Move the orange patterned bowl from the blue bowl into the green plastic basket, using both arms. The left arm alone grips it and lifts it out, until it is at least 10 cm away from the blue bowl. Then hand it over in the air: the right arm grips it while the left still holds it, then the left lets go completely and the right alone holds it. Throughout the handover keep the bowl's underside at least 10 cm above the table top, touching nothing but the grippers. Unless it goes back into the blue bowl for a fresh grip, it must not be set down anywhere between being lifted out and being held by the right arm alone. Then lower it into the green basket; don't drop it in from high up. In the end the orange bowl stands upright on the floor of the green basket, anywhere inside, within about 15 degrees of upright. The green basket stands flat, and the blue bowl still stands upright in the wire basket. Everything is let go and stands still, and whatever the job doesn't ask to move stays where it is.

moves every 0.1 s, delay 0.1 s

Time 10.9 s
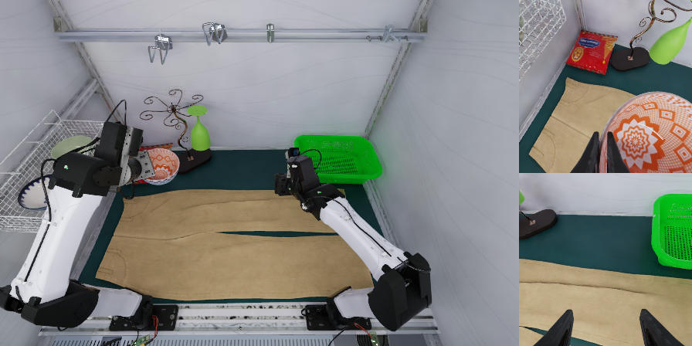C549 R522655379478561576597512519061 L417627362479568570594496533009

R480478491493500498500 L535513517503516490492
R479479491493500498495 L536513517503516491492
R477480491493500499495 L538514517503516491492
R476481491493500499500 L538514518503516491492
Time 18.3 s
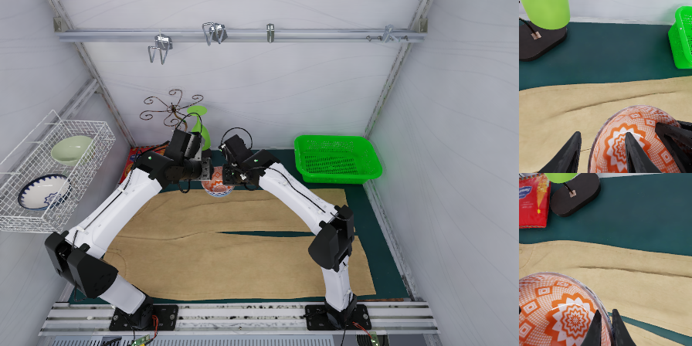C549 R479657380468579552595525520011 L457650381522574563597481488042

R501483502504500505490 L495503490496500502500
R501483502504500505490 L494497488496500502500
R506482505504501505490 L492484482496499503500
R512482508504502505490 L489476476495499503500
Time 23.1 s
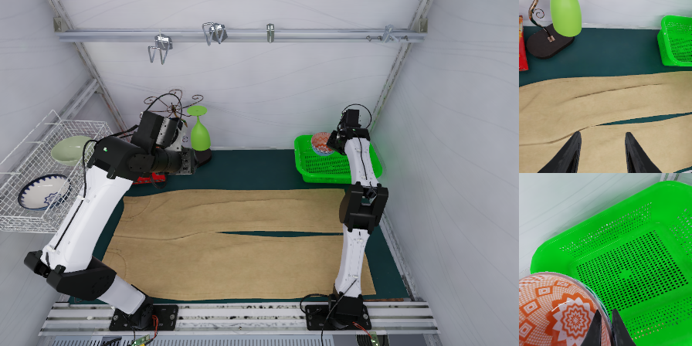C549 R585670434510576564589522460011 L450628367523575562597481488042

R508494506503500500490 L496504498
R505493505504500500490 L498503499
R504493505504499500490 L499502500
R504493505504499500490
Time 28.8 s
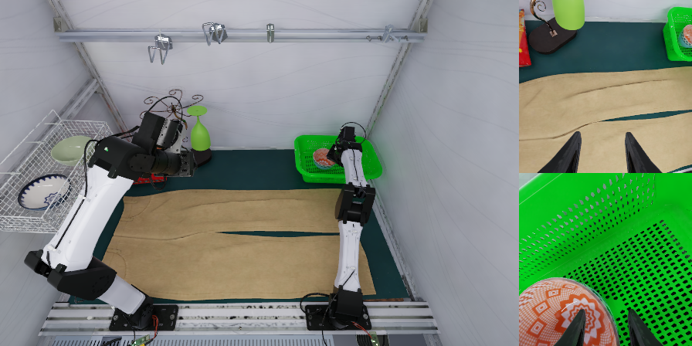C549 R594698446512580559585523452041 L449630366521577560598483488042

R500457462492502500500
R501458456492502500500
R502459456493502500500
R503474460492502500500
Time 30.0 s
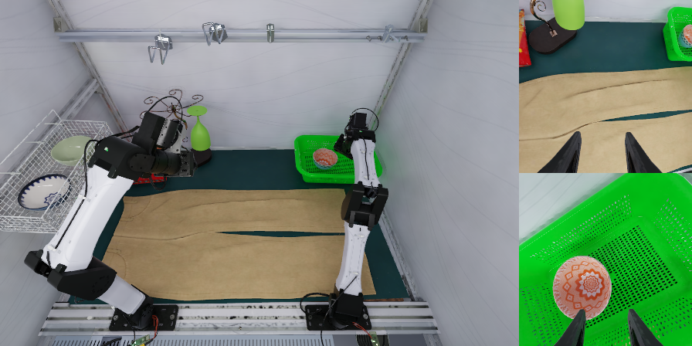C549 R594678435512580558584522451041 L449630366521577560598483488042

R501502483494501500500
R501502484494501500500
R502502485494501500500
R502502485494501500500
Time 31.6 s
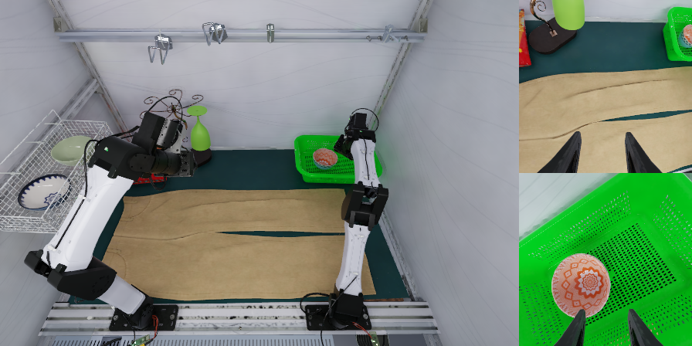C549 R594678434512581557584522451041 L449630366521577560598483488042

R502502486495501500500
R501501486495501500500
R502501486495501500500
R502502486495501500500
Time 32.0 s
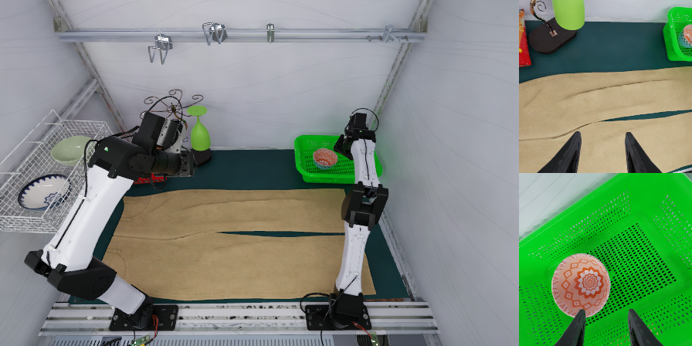C549 R594678434512581557584522451041 L449630366521577560598483488042

R502501486495501500500
R502501486495501500500
R501502486495501500500
R502501486495501500500
R501501486495501500500
R502501486495501500500
R502502486495501500500
R502501486495501500500
R501501486495501500500
R501501486495501499500
done
